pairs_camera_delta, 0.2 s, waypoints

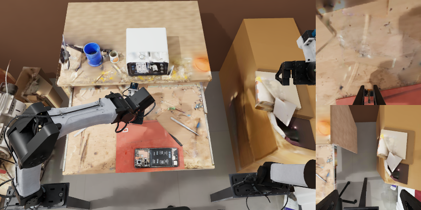R 417 -89 711, -5 0 100, 100 -2 5, 95. L -101 37 927, 0 5 100, 99 15 -1, 15. Camera 885, 3 -44 -90

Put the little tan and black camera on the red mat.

R: position x=+0 y=+0 z=+0 | L: position x=+2 y=-9 z=-11 rotation rx=+1.5 ry=+1.2 rz=-0.5 grip=-15
